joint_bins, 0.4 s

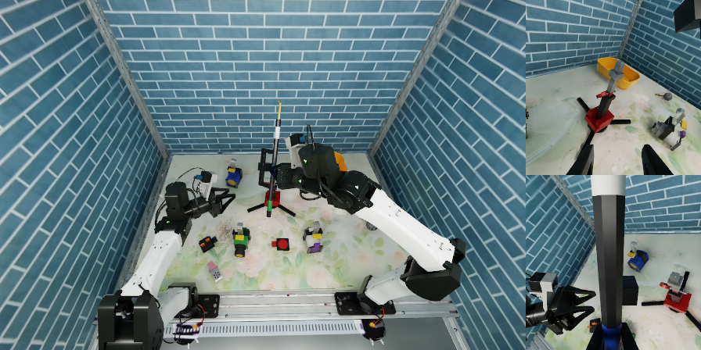R joints 51 85 101 -43 8 33, 293 14 387, 66 59 -46, 41 -80 -44, 14. L joints -1 62 39 3 53 -3, 307 168 244, 55 -81 -21, -74 -59 32, 42. Camera -127 61 877, 64 -2 -77, -2 -100 1

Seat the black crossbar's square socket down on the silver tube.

143 122 117 147 175 171 0 121 165 109 213 129 128 119
